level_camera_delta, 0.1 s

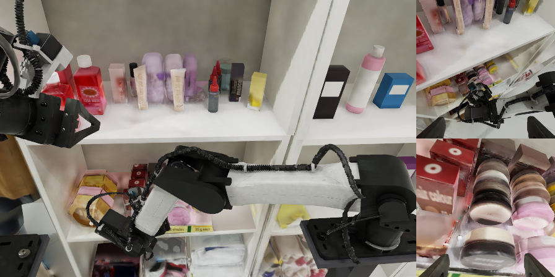R -136 728 565, 5 51 86, 94 -31 13, 74. L -206 275 400, 40 58 71, 90 -11 -41, 80. Camera 421, 3 60 80, 100 -5 0

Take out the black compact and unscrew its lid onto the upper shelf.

R501506507500502502499 L500500500500500500499
